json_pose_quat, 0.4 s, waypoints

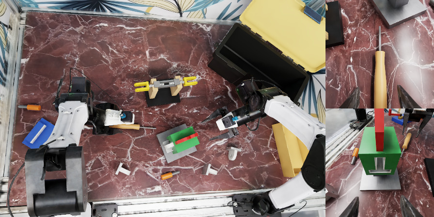R 264 -106 94, -31 82 -48, 94 34 -1, 59. L 300 199 39, -6 -67 -74, -100 9 0, 55. Camera 153 197 857, 23 -18 -96, -4 -98 17
{"right": {"position": [0.264, -0.106, 0.094], "rotation": [0.421, -0.494, -0.703, -0.290], "gripper": 0.059}, "left": {"position": [0.300, 0.199, 0.039], "rotation": [0.265, 0.628, -0.691, 0.243], "gripper": 0.055}}

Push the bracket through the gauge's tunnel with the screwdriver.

{"right": {"rotation": [0.421, -0.493, -0.703, -0.291], "gripper": 0.060}, "left": {"position": [0.298, 0.185, 0.014], "rotation": [0.262, 0.624, -0.698, 0.234]}}
